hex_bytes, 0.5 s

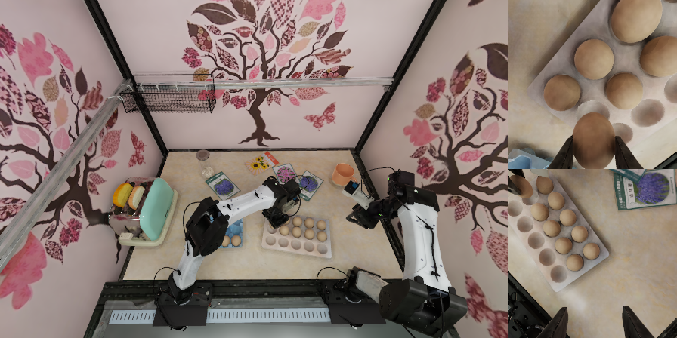R 347 667 345, -34 88 33, 70 1 71, 49. L 79 797 377, 6 100 5, 57 0 -82, 38. Camera 888, -1 77 64, 100 1 0

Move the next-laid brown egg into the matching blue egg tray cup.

8008008008008008007B75A866B68C836889885A56
